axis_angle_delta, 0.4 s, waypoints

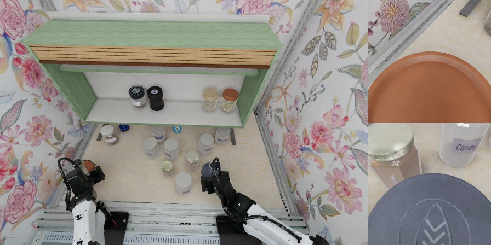R 207 -184 75, 79 28 -55, 33 -94 0, 94. L 198 441 75, 67 47 -58, 57 -82 0, 94. Camera -116 -58 891, 63 2 -78, 3 -100 0

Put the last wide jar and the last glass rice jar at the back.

right position: 0.7 0.1 -0.3; rotation: 0.52 -0.84 -0.14 0.9; gripper: 9.5
left position: 0.8 0.5 0.4; rotation: 0.43 -0.80 -0.42 2.3; gripper: 9.5
